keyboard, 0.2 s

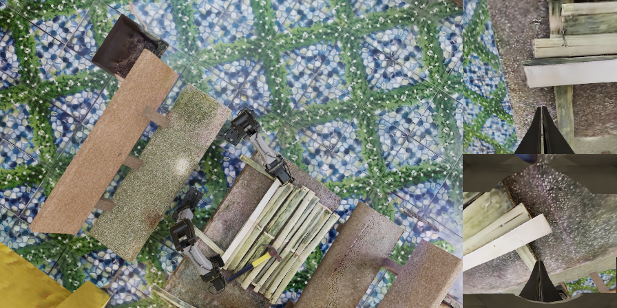R -125 1936 -548, 0 100 -2, -90 -1 -43, 1. L 202 1958 -73, 16 98 -12, -63 1 -77, 3. Camera 2012, -2 100 0, 100 2 0

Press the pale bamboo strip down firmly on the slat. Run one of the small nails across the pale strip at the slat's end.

R> x1 L> d4 f8 s2 x1
